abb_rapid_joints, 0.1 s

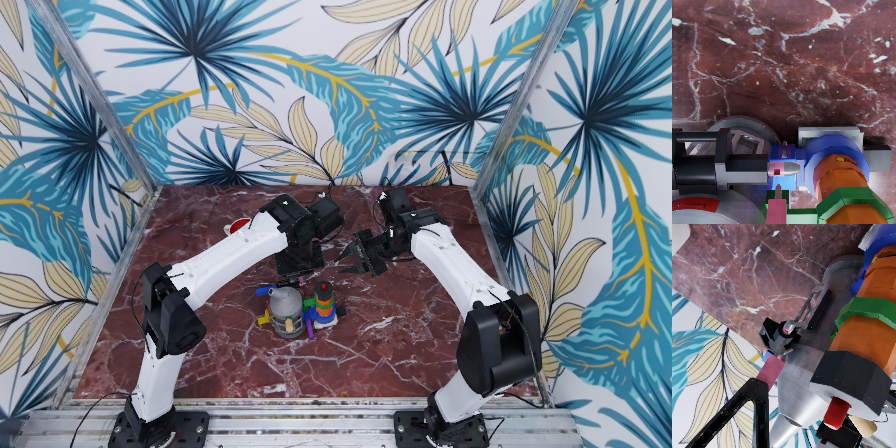R joints 17 92 78 -55 -45 78, 303 -88 210, 2 75 -66, -79 -39 -48, 25. L joints -48 122 122 -86 -9 -61, 303 9 176, 15 4 -99, 23 -97 -1, 7. Camera -109 -65 883, 62 -1 -78, 0 -100 1
T_ROB_R: MoveAbsJ [17.0,92.3,78.5,-55.4,-45.3,77.8], vmax, fine, tool0;
T_ROB_R: g_MoveTo 25.4;
T_ROB_L: MoveAbsJ [-47.8,121.5,122.4,-86.4,-8.9,-61.4], vmax, fine, tool0;
T_ROB_L: g_MoveTo 7.0;

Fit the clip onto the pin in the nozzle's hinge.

T_ROB_R: g_MoveTo 26.4;
T_ROB_L: MoveAbsJ [-47.9,120.4,120.2,-84.8,-9.6,-61.4], vmax, fine, tool0;
T_ROB_L: g_MoveTo 0.0;
